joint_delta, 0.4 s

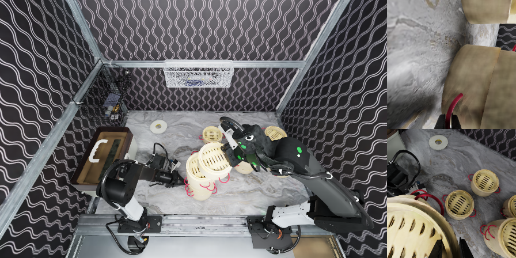R joints 61 78 106 -75 19 17, 204 -64 375, 59 41 -70, 57 -82 1, 18. L joints -8 95 26 -2 60 -22, 194 104 27, -6 -88 -48, -1 -48 88, 7. Camera -115 57 895, 62 0 -79, 0 -100 0

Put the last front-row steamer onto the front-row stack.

R496525489585464459482 L500500500500500500498
